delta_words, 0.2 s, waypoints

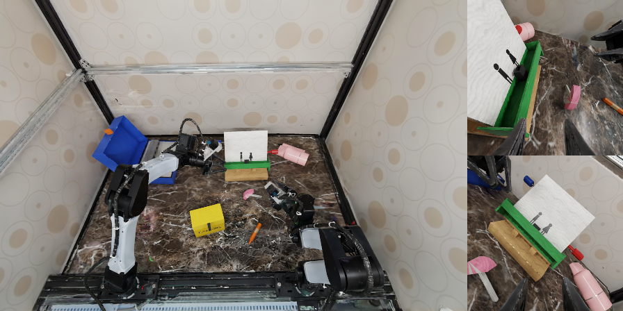R 158 747 463, -45 14 88, 70 -56 44, 36. L -46 752 563, 93 38 4, 12 -21 -97, 40. Camera 897, 0 77 64, 100 0 0

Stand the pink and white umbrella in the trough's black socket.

R left 7 down 6 near 10 tipnear 4 cw 4 tipleft 8 open 1 L right 6 up 22 near 22 tipaway 14 ccw 1 tipleft 3 open 10
